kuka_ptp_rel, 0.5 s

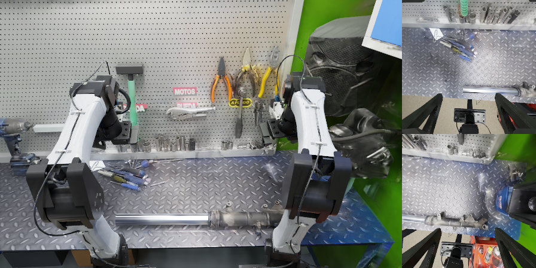R joints -12 76 95 -84 -6 -17, 270 -268 289, 44 1 -90, 11 -99 4, 92. L joints 2 75 94 -83 -1 0, 270 240 288, 43 3 -90, 5 -100 -1, 92. Camera -372 -10 715, 85 -1 -52, -2 -100 -1

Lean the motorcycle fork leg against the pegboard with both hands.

R: PTP_REL {A1 6.56, A2 -5.94, A3 -12.69, A4 2.06, A5 -2.58, A6 -12.89}
L: PTP_REL {A1 -21.13, A2 2.81, A3 -5.39, A4 -1.24, A5 -11.71, A6 -36.19}
